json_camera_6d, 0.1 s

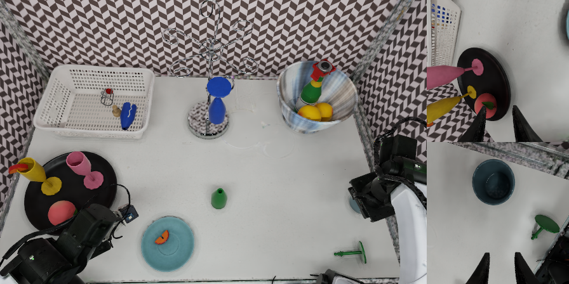R 371 155 735, 11 40 91, 32 85 -41, 32. L -287 195 721, -14 -12 98, 43 89 17, 35. Camera 851, 3 -49 -87
{"right": {"position": [0.371, 0.155, 0.735], "rotation": [0.941, -0.336, 0.035, 0.320, 0.855, -0.408], "gripper": 0.032}, "left": {"position": [-0.287, 0.195, 0.721], "rotation": [0.892, -0.445, 0.074, 0.429, 0.887, 0.169], "gripper": 0.035}}

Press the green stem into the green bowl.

{"right": {"position": [0.370, 0.205, 0.728], "rotation": [0.980, -0.193, 0.043, 0.191, 0.871, -0.453], "gripper": 0.032}, "left": {"position": [-0.262, 0.203, 0.715], "rotation": [0.804, -0.587, 0.100, 0.580, 0.810, 0.088], "gripper": 0.036}}
